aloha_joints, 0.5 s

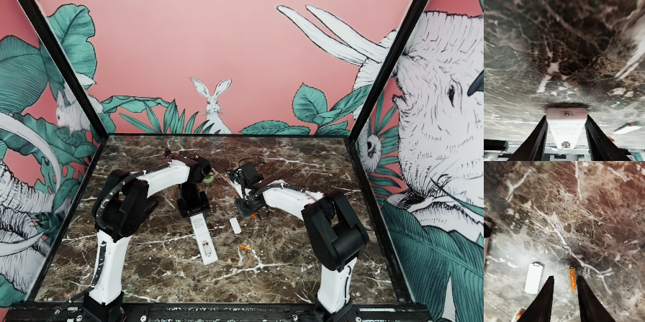R joints 33 107 68 -30 -1 -2, 344 -76 53, 30 21 -93, 58 -82 0, 30. L joints -28 126 92 -65 10 -50, 314 99 19, -24 -9 -97, 38 -93 -1, 48. Camera -122 -56 882, 63 0 -77, 0 -100 1
[-0.483, 2.202, 1.605, -1.134, 0.179, -0.865, 0.52, 0.578, 1.859, 1.193, -0.527, -0.009, -0.039, 0.33]

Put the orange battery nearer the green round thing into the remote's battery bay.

[-0.489, 2.196, 1.588, -1.108, 0.165, -0.861, 0.40, 0.522, 1.899, 1.220, -0.547, -0.072, -0.210, 0.33]
